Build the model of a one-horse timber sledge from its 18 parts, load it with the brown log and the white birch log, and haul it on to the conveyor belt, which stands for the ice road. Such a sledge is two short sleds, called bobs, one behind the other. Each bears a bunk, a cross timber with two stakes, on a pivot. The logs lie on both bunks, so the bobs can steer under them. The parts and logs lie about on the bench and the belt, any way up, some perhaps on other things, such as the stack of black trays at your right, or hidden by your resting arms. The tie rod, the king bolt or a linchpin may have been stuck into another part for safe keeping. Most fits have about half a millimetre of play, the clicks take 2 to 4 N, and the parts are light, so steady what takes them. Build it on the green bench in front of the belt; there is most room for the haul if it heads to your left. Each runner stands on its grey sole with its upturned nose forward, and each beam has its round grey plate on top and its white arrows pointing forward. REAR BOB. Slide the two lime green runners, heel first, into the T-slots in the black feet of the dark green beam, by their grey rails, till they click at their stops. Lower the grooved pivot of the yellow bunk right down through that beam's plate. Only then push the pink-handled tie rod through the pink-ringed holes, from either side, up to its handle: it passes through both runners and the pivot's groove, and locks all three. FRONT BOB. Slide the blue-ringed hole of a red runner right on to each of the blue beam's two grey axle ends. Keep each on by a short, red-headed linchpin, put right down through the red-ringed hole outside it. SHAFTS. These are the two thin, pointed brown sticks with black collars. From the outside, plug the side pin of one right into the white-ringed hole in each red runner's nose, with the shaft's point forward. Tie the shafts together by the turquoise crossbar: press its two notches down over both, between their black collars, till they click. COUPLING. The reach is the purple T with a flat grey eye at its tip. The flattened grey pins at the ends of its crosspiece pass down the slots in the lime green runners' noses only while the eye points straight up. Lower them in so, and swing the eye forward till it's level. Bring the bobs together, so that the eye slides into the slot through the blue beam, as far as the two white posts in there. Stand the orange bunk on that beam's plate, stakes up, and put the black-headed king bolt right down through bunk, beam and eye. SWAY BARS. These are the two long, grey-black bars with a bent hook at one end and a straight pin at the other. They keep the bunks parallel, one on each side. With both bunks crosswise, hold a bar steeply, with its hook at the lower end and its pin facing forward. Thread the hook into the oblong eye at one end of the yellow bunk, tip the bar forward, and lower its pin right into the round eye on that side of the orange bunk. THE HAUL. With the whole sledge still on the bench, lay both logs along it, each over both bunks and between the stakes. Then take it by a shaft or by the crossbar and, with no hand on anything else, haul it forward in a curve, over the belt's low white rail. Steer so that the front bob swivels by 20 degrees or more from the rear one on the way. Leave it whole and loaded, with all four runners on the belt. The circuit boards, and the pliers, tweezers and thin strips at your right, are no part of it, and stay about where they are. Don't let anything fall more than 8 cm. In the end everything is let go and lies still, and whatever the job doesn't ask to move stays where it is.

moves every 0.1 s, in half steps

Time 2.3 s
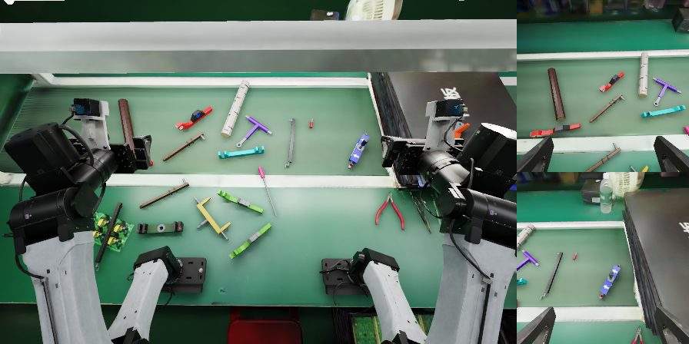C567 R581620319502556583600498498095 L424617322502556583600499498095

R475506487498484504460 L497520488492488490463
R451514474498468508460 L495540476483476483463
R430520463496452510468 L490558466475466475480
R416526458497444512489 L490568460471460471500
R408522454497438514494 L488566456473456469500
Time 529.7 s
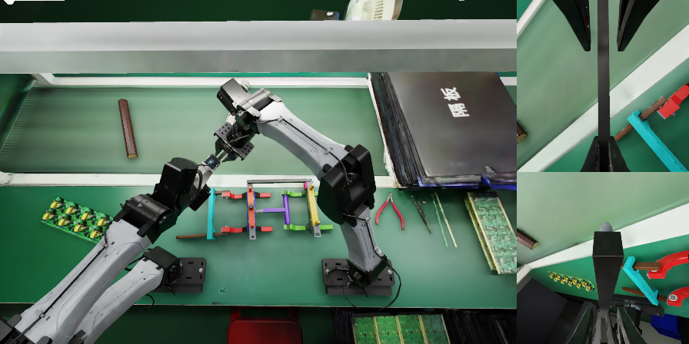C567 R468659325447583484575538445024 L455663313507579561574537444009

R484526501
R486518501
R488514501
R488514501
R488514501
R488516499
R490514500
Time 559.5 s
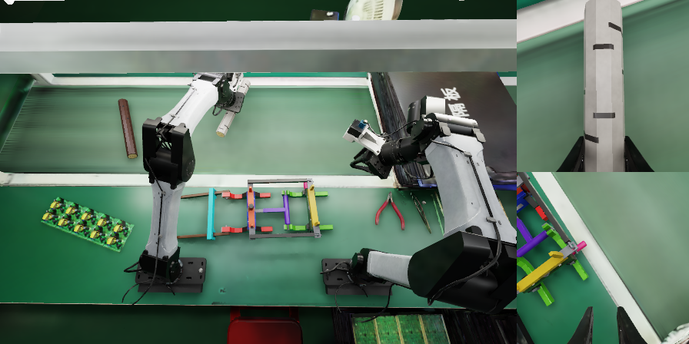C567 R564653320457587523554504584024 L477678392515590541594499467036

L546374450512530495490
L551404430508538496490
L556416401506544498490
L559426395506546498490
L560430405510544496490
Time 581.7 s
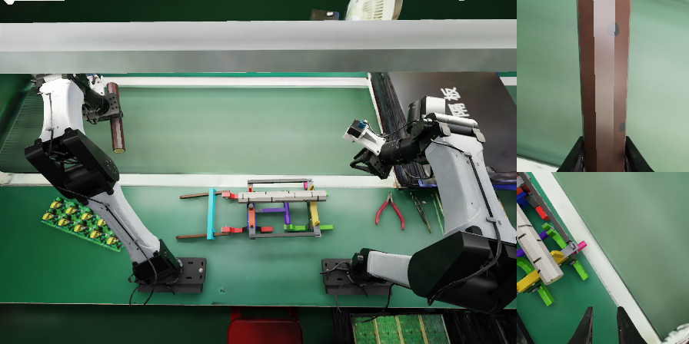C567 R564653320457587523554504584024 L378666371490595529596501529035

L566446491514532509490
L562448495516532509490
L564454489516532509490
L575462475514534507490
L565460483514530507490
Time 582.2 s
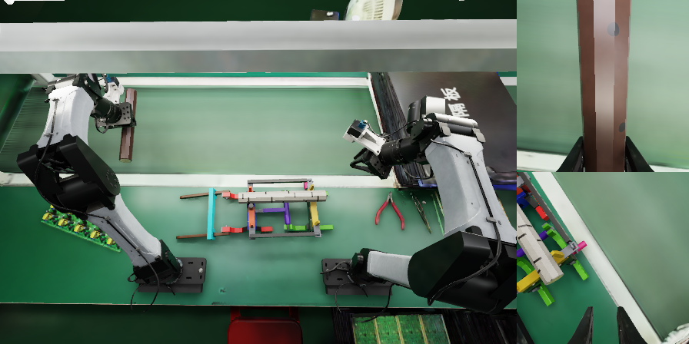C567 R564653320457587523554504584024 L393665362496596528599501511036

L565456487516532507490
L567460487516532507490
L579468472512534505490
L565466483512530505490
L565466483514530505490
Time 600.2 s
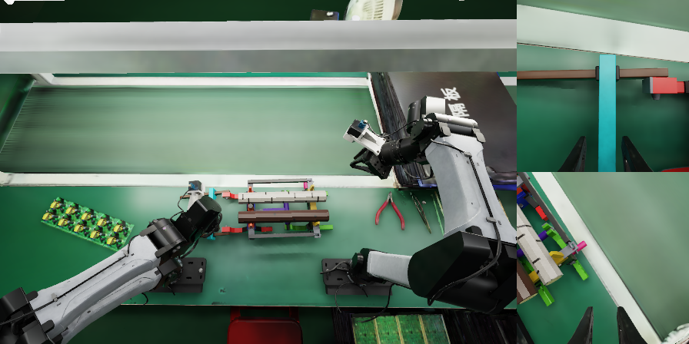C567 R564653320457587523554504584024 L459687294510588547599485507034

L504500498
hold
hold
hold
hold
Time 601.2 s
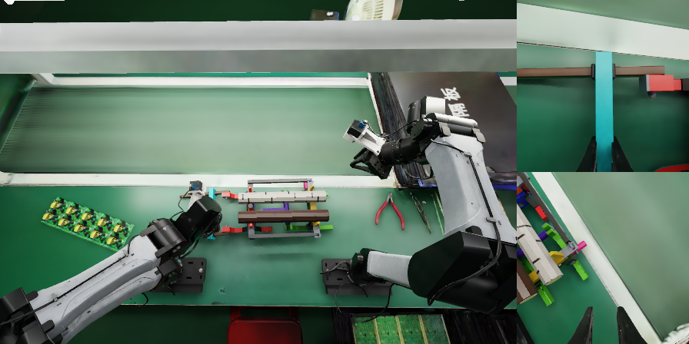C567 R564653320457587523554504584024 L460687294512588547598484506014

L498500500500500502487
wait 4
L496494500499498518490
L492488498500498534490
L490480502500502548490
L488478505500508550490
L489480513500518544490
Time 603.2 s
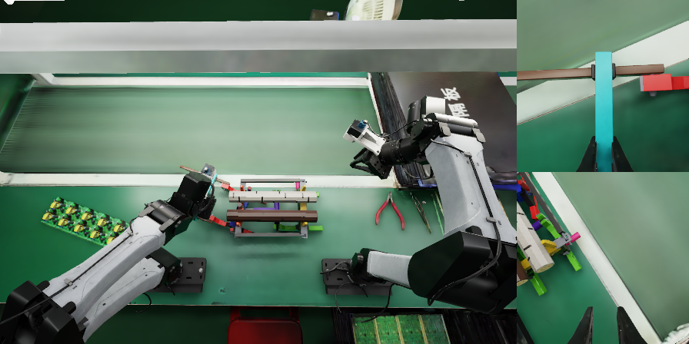C567 R564653320457587523554504584024 L454683307504587549592515465014

L476496549506546510490
L466496556506544510490
L459494562508542510490
L447490570508538510490
L441488579511534512490
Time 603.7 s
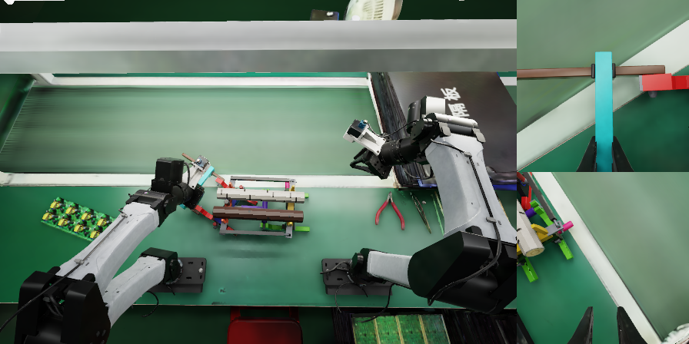C567 R564653320457587523554504584024 L447684315515588545583513446014

L438488583511532512490
L434486587513528513490
L426482595515524515490
L424482597517524515490
L428484597515524513490
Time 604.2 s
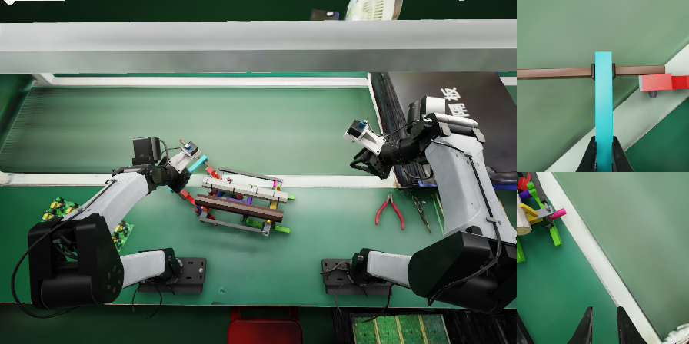C567 R564653320457587523554504584024 L438685328524588541574511434014

L430486595513524513490
L434486597513526513490
L434486599513526513490
L436486601515524511490
L438486601515524511490
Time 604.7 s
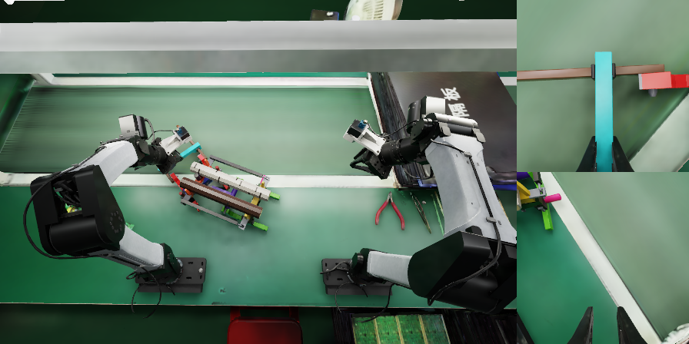C567 R564653320457587523554504584024 L430685342529589536564510424014

L444486601514526509490
L448486600514524509490
L456488584516518507490
L461488572516514507490
L465488564518510507490
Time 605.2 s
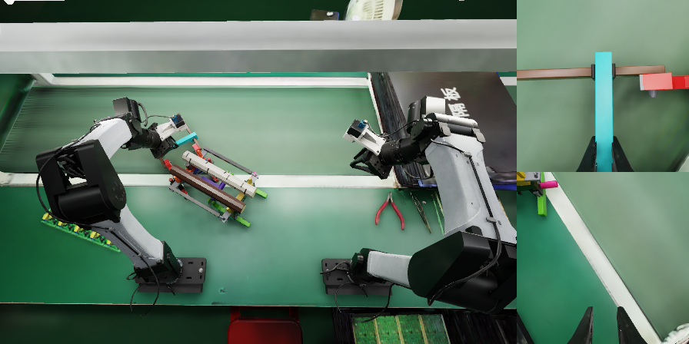C567 R564653320457587523554504584024 L425685354533589532554510416014

L465488566518506507490
L463486566520504509490
L463484566520502509490
L463484564520502509490
L463486562520502507490
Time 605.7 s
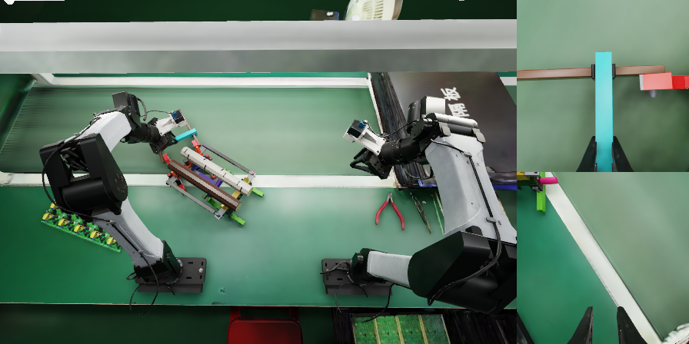C567 R564653320457587523554504584024 L424685358534589531551511415014

L465486560520502507490
L465486558518500507490
L466486554518500507490
L468486547518500507490
L468488543518498507490
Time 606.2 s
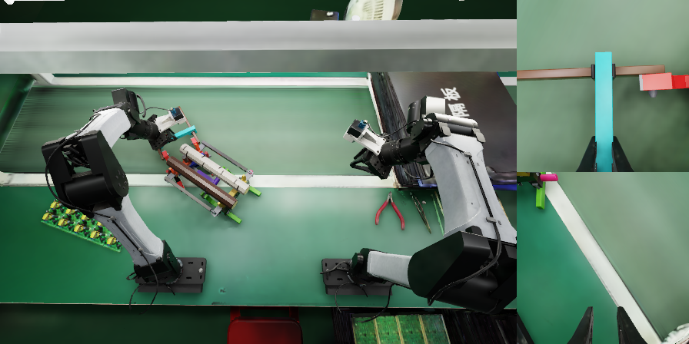C567 R564653320457587523554504584024 L423685361534589532550512414014

L470488541516498507490
L470488541516498507490
L470488541516498507490
L472486537516498505490
L479488531514498505490
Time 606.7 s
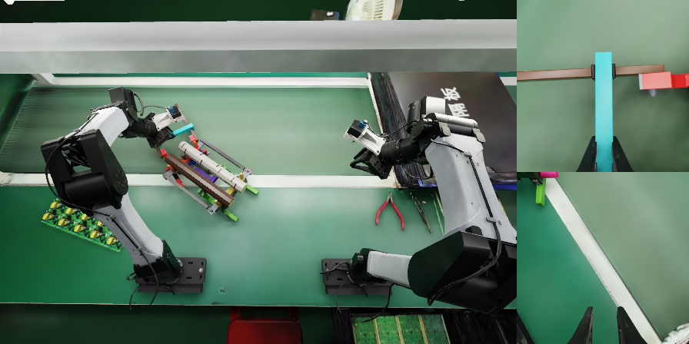C567 R564653320457587523554504584024 L420684364533588535551515415014

L487490523512500505490
L495494514508502504490
L500496508
L502496502
hold
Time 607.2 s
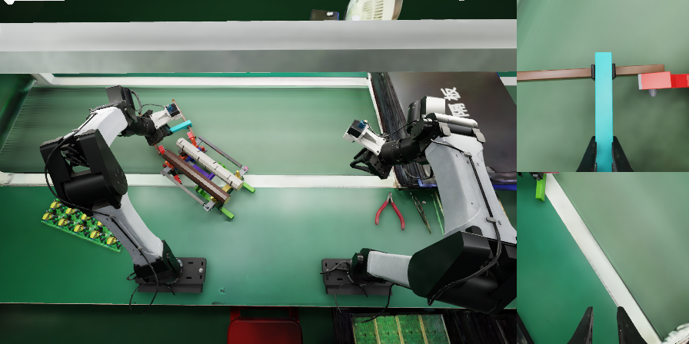C567 R564653320457587523554504584024 L419683366531587539550520416014

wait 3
L507500518496508498490
L512502536494518498490
L501500558496514498490
L493500562498506498490
L496500542496500496490
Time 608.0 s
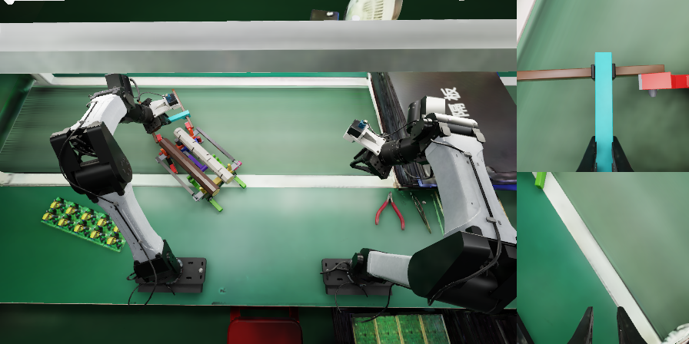C567 R564653320457587523554504584024 L415682379531586540545523414014

L481504525496484494490
L464504512494470492490
L448504504494458492490
L434502509496448492490
L428502507498444494490
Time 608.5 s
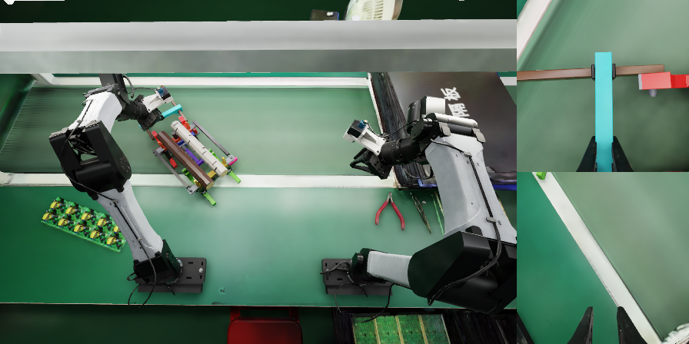C567 R564653320457587523554504584024 L407682382524587544559522423014

L428502505500444494490
L432502497500442494490
L435502487500442494490
L437498479500442494490
L435492473500440496490
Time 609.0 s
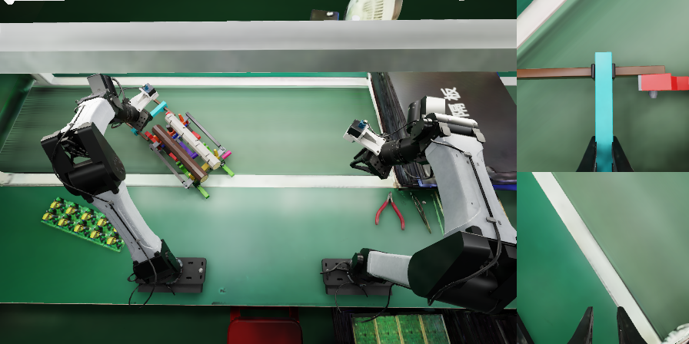C567 R564653320457587523554504584024 L397684383514586549579521442014

L432492465498440498490
L426494461498440500490
L420494456496440500490
L412496450496442502490
L402496452494444502490
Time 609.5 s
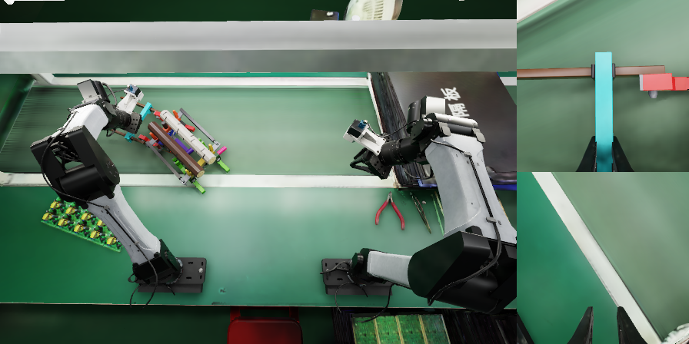C567 R564653320457587523554504584024 L386684378501586551593517469014

L394498455494448504490
L388496457494452504490
L384494463496456504490
L384498465496458504490
L390506465494462502490
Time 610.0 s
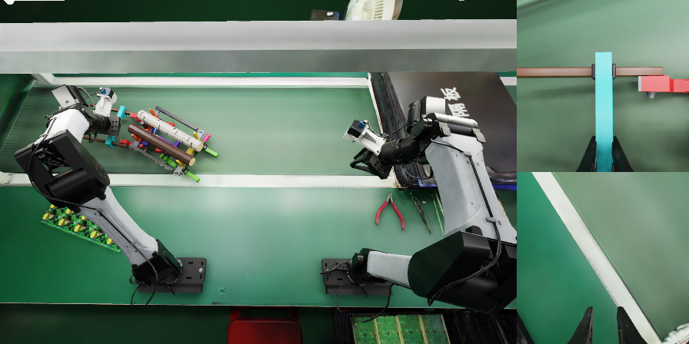C567 R564653320457587523554504584024 L366683373487586549598520492014

L402506464494464498490
L410504464496466498490
L412506458496466496490
L412506454496464496490
L410506450496464496490
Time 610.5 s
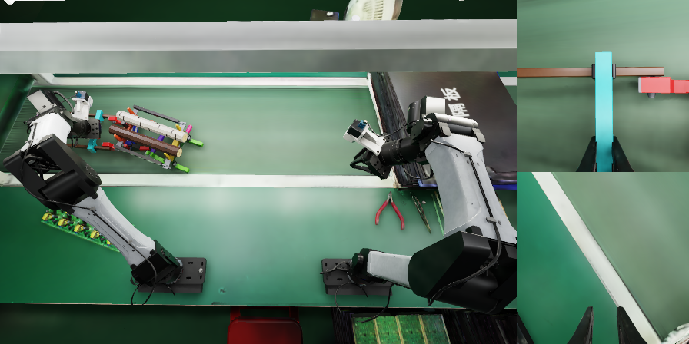C567 R564653320457587523554504584024 L348683369479586546598520508014

L410506446496464496490
L423510441494466490490
L435514439493468484490
L451518444497474470490
L466522449500478458490
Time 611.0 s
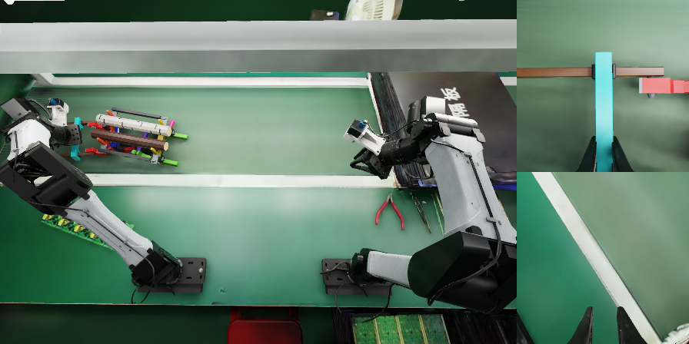C567 R564653320457587523554504584024 L333683361476587543596515522014

L486522463500484464490
L498522466502486458490
L509522470502488454490
L513522475502490458490
L511520477502490466490
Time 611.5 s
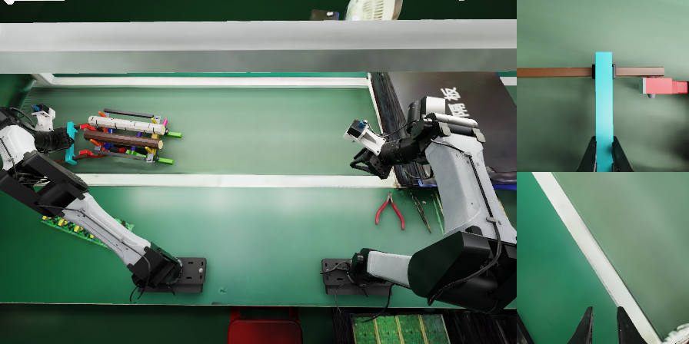C567 R564653320457587523554504584024 L328685358489588546596497527014

L507514480501490474490
L501514484501492478490
L497512486501492480490
L493510486503490480490
L493510486503490482490
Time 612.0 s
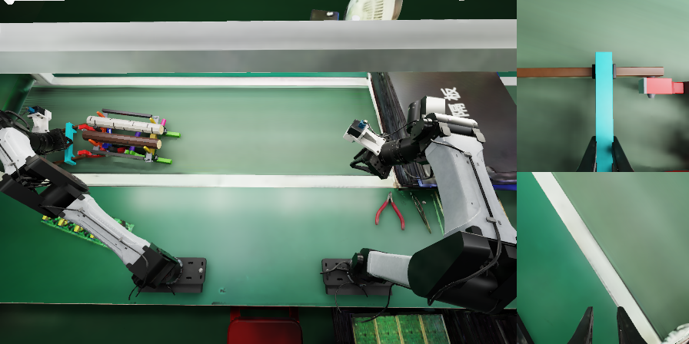C567 R564653320457587523554504584024 L327686358494588548596491528014

L497510486501490484490
L503510486499492486490
L507508486497492488490
L507508486497492488490
L507508486497492488490
L507508486497492488490
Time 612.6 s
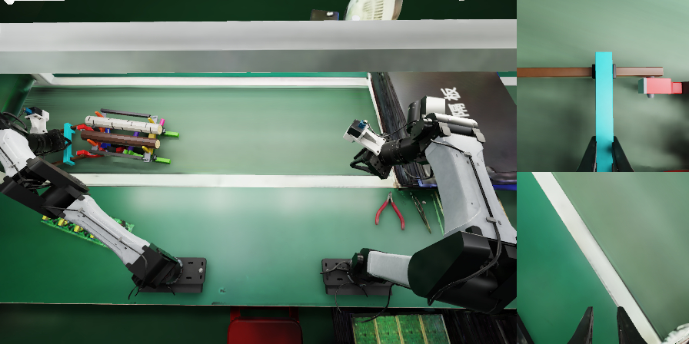C567 R564653320457587523554504584024 L326686358495587548595489529014

L507508488497494488490
L508508490498494490490
L508506494498498492490
L508506498
L508504500
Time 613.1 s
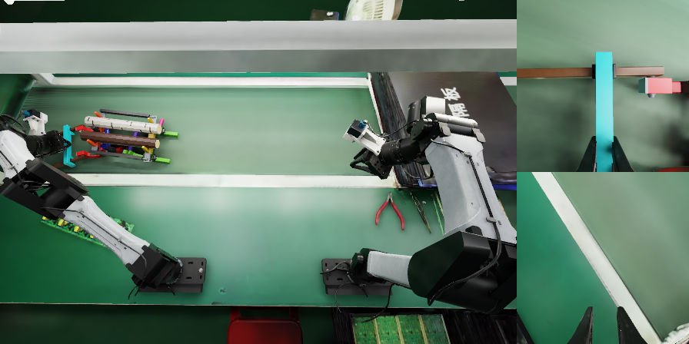C567 R564653320457587523554504584024 L326686357497588548594486532014

L508504500
L506504500
L506504500
L506504500
L506504502
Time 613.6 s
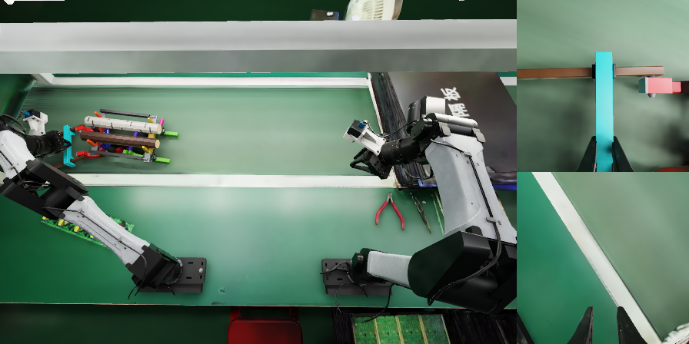C567 R564653320457587523554504584024 L326686356497588547594486532014

L506504502
L506502502
L506504502
L506502502
L506502502
L506502502
L504504502
L504502502
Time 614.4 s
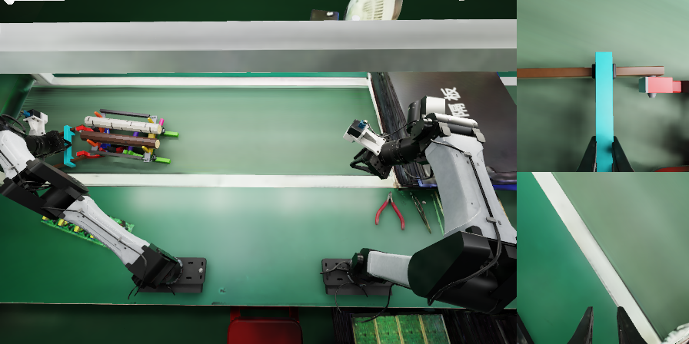C567 R564653320457587523554504584024 L326686356497588547593485532014

L504502502
L504500502
L504498502
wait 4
L506500498500502498527
L510502496500502498527
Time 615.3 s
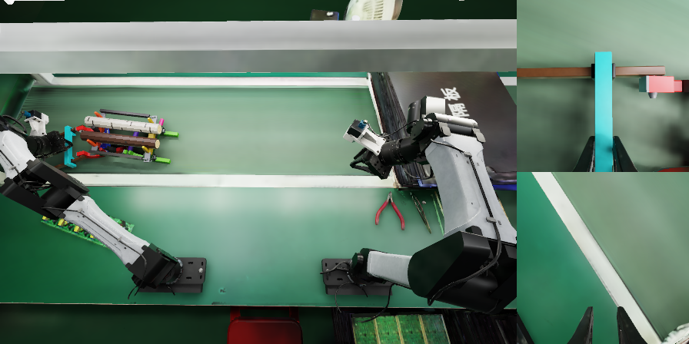C567 R564653320457587523554504584024 L326688356499588547593484532028

L515474479498502496521
L516442463496502498500
L514382453500502502500
L515342443502500504500
L508326446506500510500
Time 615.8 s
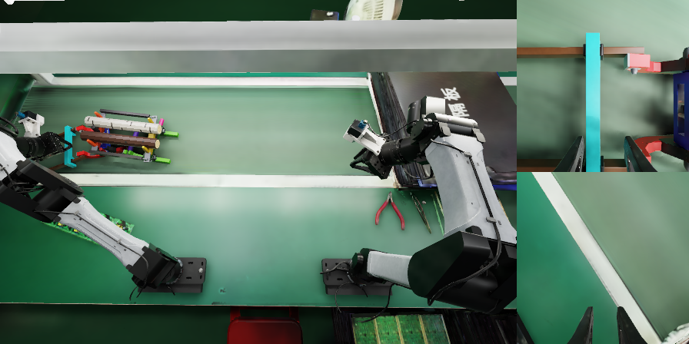C567 R564653320457587523554504584024 L330678350502589545593482532039

L504332452507498512500
L503388468504500508500
L505434480
L511472485
L509480488
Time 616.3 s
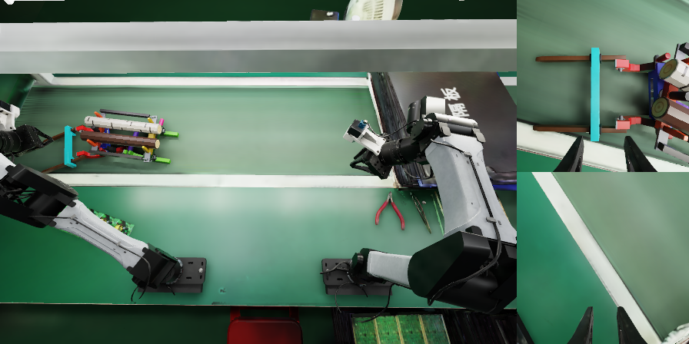C567 R564653320457587523554504584024 L330663346499588547593484533039

L504478492
L502476494
L498476496
L496478496502500506500
L496480498502500506500
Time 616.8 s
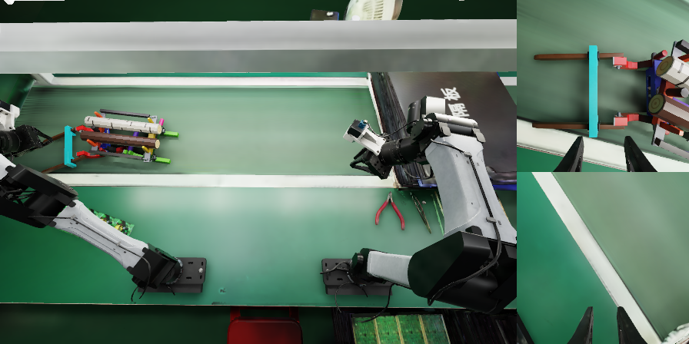C567 R564653320457587523554504584024 L330661345499588547593484532039

L498486498
L498496500
L498508500
L498514500
L498514500
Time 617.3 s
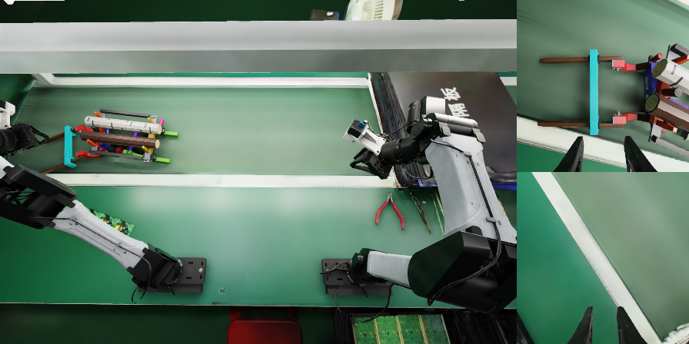C567 R564653320457587523554504584024 L330659345498588548594485532039

L498512500
L496506500
L496504500
hold
hold
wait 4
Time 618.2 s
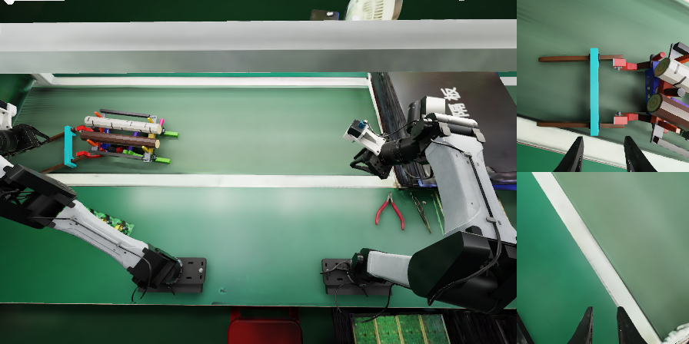C567 R564653320457587523554504584024 L330660345498588548594485532039

hold
hold
L500504500
L502506500
L502506500
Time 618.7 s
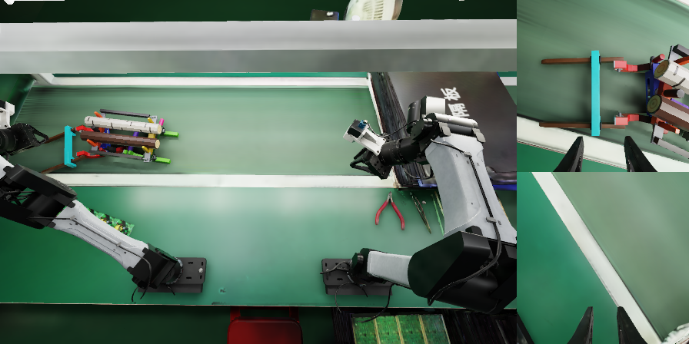C567 R564653320457587523554504584024 L330659345497588548594486532039

L502508500
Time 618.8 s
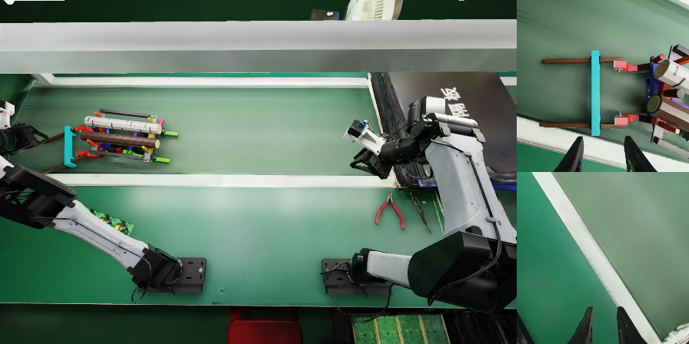C567 R564653320457587523554504584024 L330659345497588548594486532039

done
